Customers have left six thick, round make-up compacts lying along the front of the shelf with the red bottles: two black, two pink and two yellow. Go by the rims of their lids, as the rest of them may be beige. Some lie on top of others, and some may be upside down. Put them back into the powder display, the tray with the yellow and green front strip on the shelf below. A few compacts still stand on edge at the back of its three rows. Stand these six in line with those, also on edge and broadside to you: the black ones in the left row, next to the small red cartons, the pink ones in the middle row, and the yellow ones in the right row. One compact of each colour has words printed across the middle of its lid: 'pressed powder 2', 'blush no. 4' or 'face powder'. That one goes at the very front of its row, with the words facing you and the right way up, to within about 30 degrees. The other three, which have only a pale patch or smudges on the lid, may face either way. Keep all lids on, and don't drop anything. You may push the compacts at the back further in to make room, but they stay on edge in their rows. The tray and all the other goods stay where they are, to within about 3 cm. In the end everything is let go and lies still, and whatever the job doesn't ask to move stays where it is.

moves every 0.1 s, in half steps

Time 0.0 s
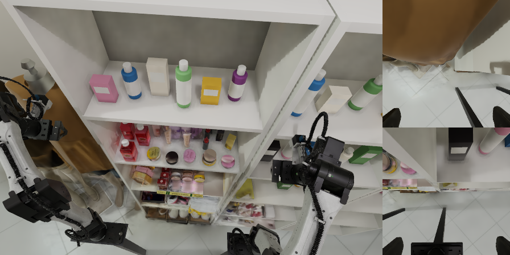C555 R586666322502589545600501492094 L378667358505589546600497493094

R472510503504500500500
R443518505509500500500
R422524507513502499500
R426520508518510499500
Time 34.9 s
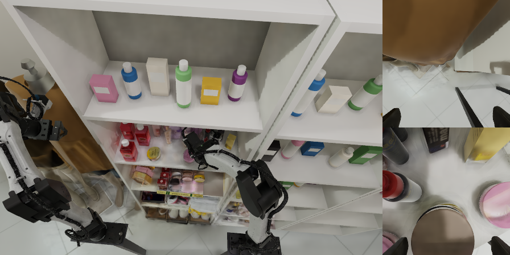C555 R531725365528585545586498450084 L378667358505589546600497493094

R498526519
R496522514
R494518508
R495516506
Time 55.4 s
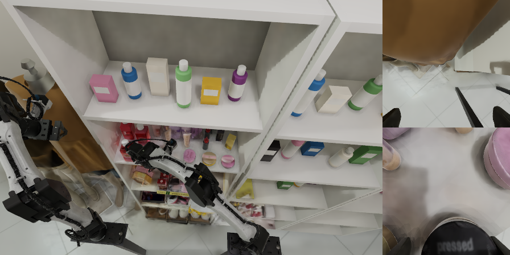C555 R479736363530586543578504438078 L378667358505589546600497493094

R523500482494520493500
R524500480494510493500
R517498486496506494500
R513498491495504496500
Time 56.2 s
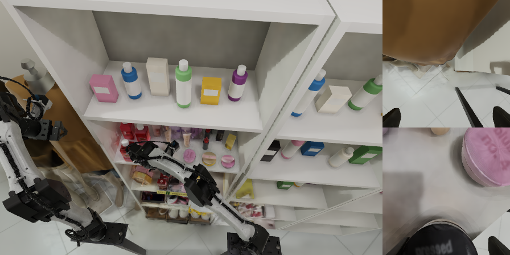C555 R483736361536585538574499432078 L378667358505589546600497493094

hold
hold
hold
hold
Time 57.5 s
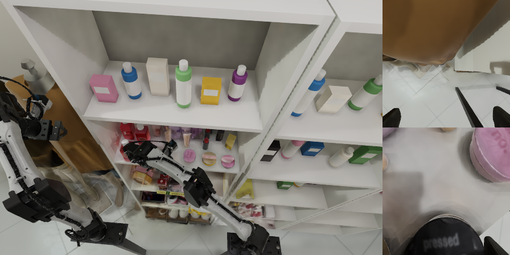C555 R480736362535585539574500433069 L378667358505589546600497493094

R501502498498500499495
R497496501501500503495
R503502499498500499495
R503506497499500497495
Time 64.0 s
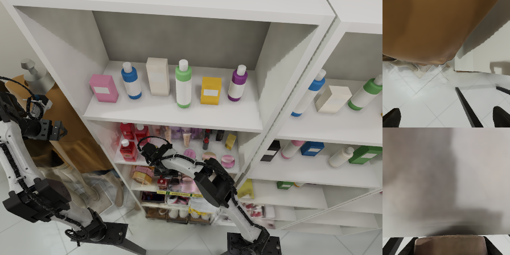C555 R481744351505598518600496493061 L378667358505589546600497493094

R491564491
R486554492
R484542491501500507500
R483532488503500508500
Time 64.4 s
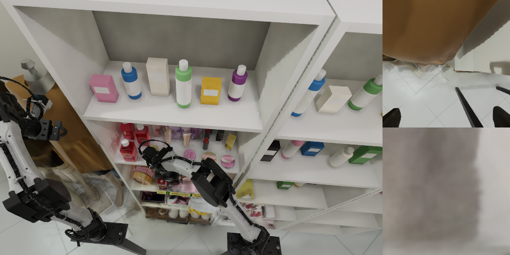C555 R481749350506598517600496493060 L378667358505589546600497493094

R481512485507502510500
R477494483510502511500
R473488468521500512500
R471480456530500511500
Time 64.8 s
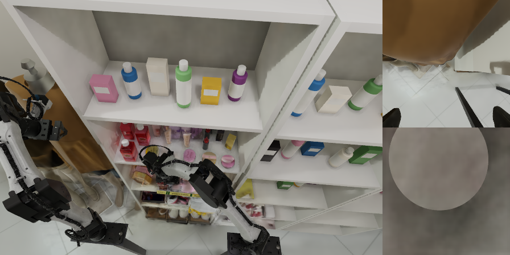C555 R483754346508598519600494493060 L378667358505589546600497493094

R467476448543500513500
R459474451555500514500
R463498475553502513500
R472522498545504512500
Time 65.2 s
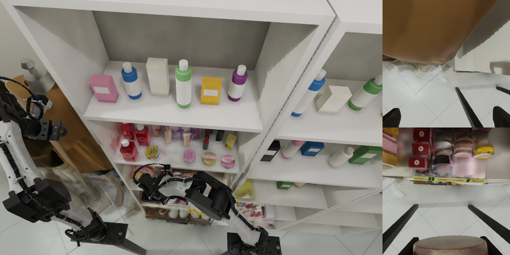C555 R482756335509593534600492497060 L378667358505589546600497493094

R483540519538506508500
R494560524533506504500
R501586518534504498500
R505598513535502496500
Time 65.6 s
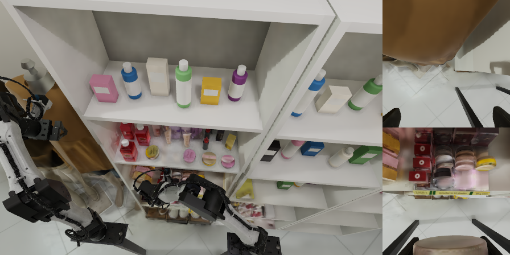C555 R482766338511586549599492493060 L378667358505589546600497493094

R498586510534500498500
R493580516532500501500
R488576526531500505500
R488572527528500506500
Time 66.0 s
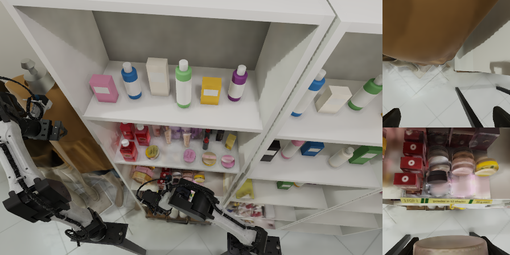C555 R484781339514580559599487493060 L378667358505589546600497493094

R484570535520500509500
R481566542515500511500
R479564546512500512500
R486568555511500509500
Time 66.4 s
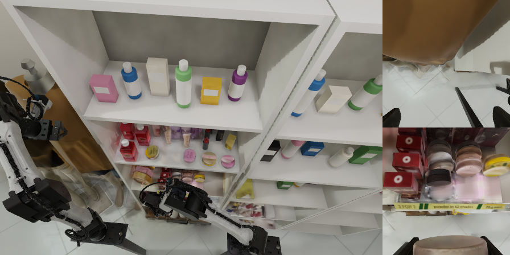C555 R484793342513578561599490492060 L378667358505589546600497493094

R491570558510498507500
R493566554509496504500
R491544540507496503500
R489534534507496503500
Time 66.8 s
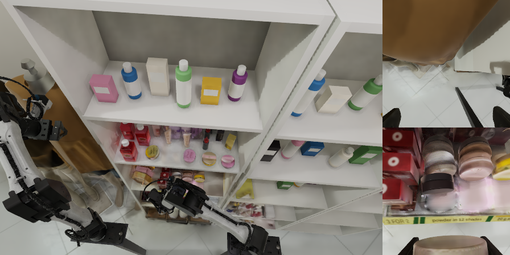C555 R485803348514577562599490490060 L378667358505589546600497493094

R485526533506496505500
R488528532506496505500
R496530529505496502500
R498528523505496502500
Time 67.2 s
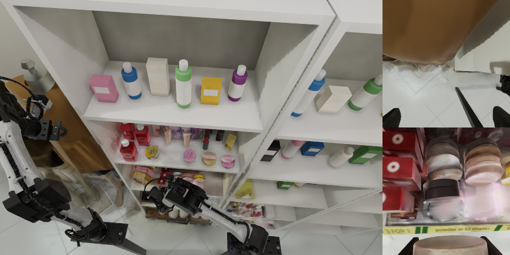C555 R484807352513577563599491491060 L378667358505589546600497493094

R495524520505496502500
R494520519505496504500
R491518520505496504500
R493518521505496504500
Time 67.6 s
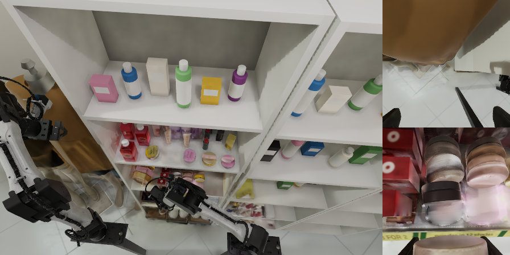C555 R484810354513576563599491491060 L378667358505589546600497493094

R494518519505496504500
R494514513
R494512508
R492508507
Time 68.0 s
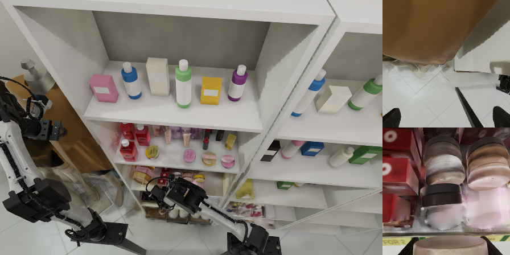C555 R484811355513576564599491492060 L378667358505589546600497493094

R490506507
R492506507
R493506506
R493506506
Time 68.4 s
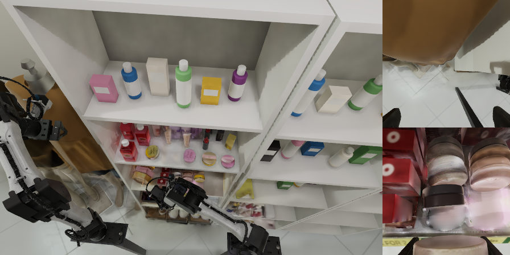C555 R484811356511576564599492492060 L378667358505589546600497493094

R496504505
R497500503
hold
hold
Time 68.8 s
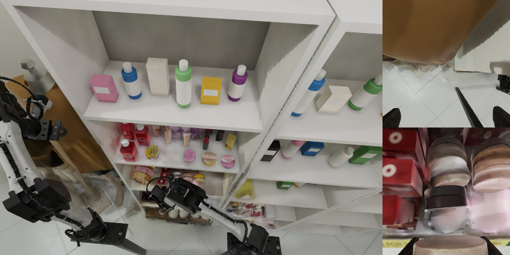C555 R483812356510575565599493493060 L378667358505589546600497493094

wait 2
R503504503496502500500
R504510506492502499500
R504512506492502499500
R507518503488500497500
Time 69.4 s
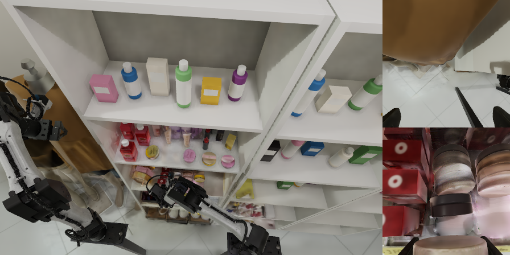C555 R481811359508575565600496492060 L378667358505589546600497493094

R515524496485500493500
R517526492485498493500
R516528494484498493500
R515526496484498493500
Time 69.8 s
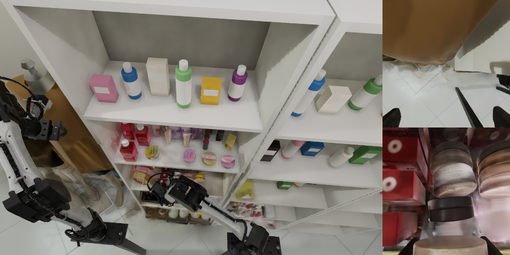C555 R482814361508578563600496492060 L378667358505589546600497493094

R511524494485498493500
R514524493485500493500
R514526493484498493500
R513526491485498493500
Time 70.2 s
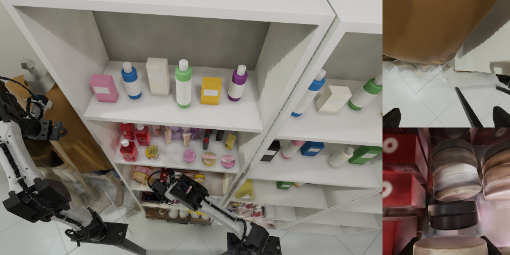C555 R481816362508580560600496492060 L378667358505589546600497493094

R515526491485498493500
R513526491485500495500
R511526490485500495500
R512526488487500494500
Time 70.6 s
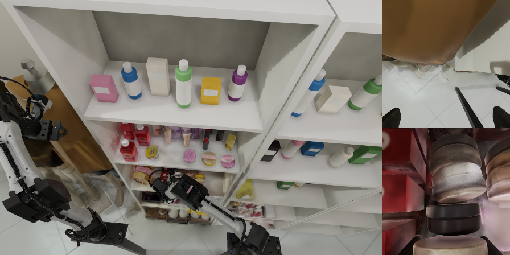C555 R481818363508582557600496491060 L378667358505589546600497493094

R515526487490498493500
R515526487490498493500
R513526486492498494500
R510522487492500494500
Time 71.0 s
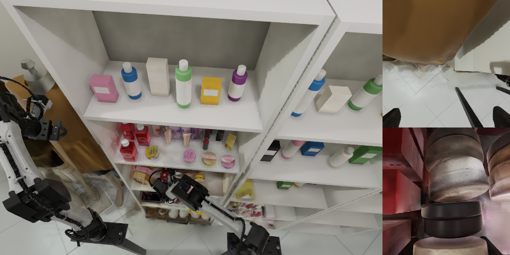C555 R482820363508582556600496492060 L378667358505589546600497493094

R508516488494500495500
R508512488494500495500
R510510487494500495500
R510508487494500495500
R510508487494500495500
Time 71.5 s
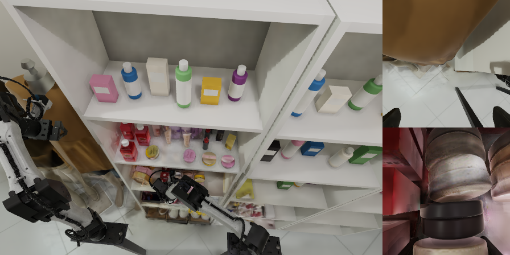C555 R482821363508582556600495492060 L378667358505589546600497493094

R510508487494500495500
R508508488493500497500
R506506492
R503506493
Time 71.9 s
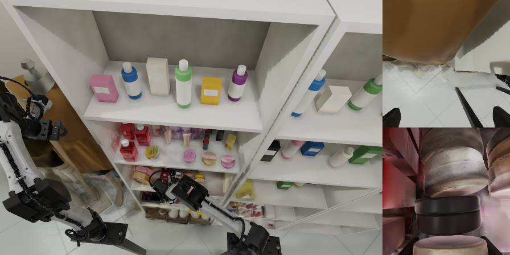C555 R483822362510584554599493492060 L378667358505589546600497493094

R502502496
hold
hold
hold
hold
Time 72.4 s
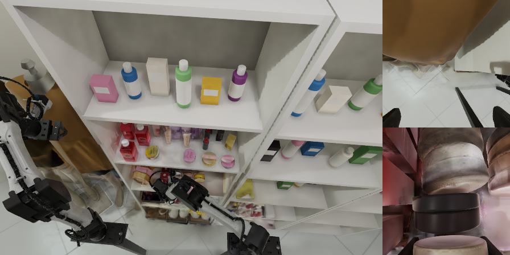C555 R483823361510584553599493492060 L378667358505589546600497493094

R489490504503498503514
R480480506505498504509
R471464502504498506500
R464448497506496507500
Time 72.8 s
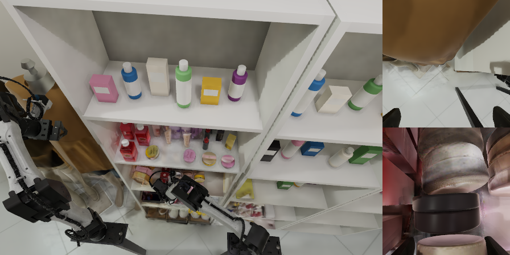C555 R484823361510584553599493492070 L378667358505589546600497493094

R465434486506498507500
R462416478506498507500
R452388465508498510500
R450370455509500513500
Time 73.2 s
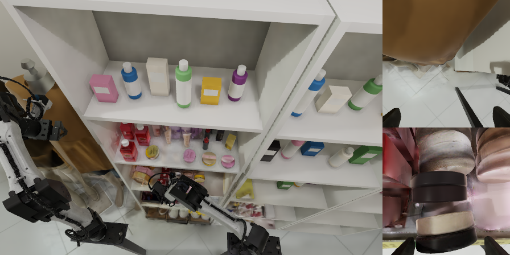C555 R485819356512585551599490494070 L378667358505589546600497493094

R477378454508502510506
R503396460509504509506
R527414464508508506505
R519438482508508506500
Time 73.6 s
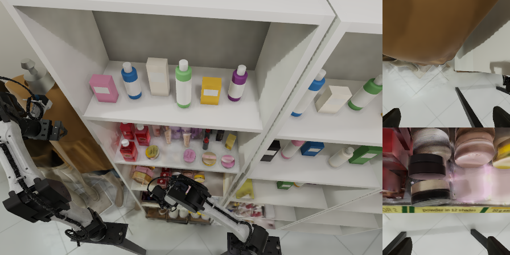C555 R490806346514586549599487494076 L378667358505589546600497493094

R508414477513506510500
R502382470515502516500
R517350468515502516500
R517338481518504519500
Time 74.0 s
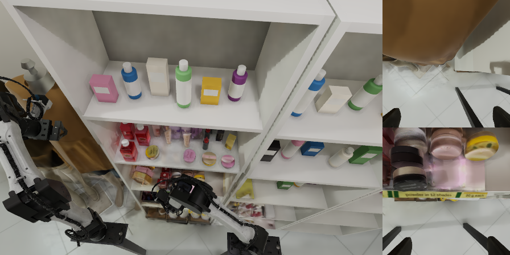C555 R498793338515586548599486493076 L378667358505589546600497493094

R530344502518504519500
R549354509515506516500
R561362510512504512500
R569364513511504509500
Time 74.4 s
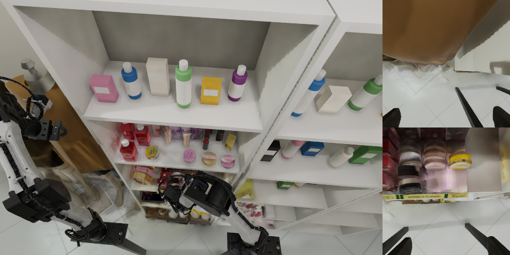C555 R505775337512585551599492490076 L378667358505589546600497493094

R570366510510500507500
R573368504509498504500
R578372498506496501500
R584376494
